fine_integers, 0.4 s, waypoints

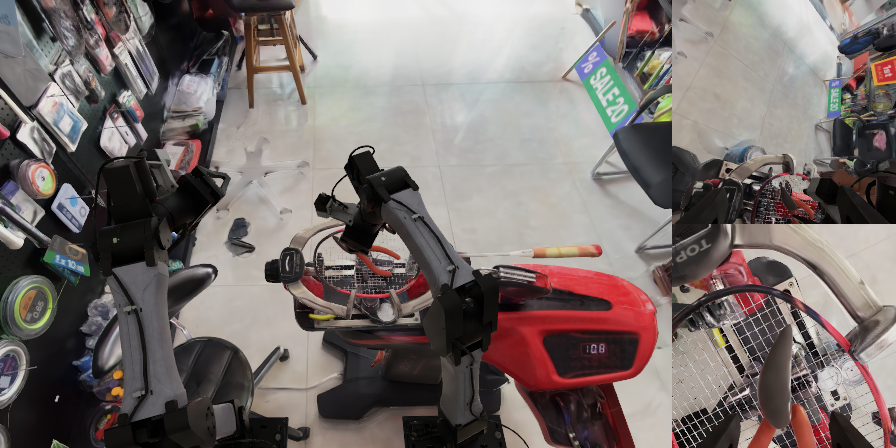R 381 -28 1128, 14 24 -96, 91 -42 3, 57. L 375 239 1321, 80 -33 -51, 18 -68 71, 69. Camera -90 4 1902, 55 1 -83, -1 -100 -2
38076,-2773,112797,-25166,-16085,-3844,5681,37468,23907,132140,21975,6617,10139,6900

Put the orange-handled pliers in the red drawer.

38123,-1486,107760,-25504,-15636,-3203,5706,37463,23908,132160,21975,6612,10149,6926
